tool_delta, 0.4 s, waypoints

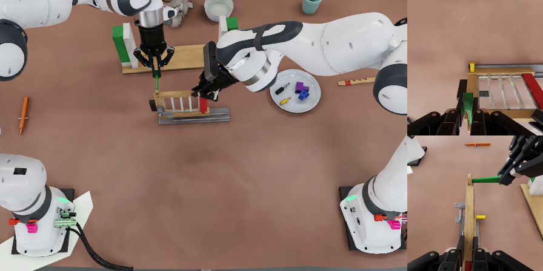R -35 1073 644, -70 71 -3, -5 -1 100, 14. L -166 1055 708, 2 89 -45, 100 0 4, 14. Camera 1232, -1 91 41, 100 1 0

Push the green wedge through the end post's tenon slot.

R501500500501500500486 L486499507500500500486
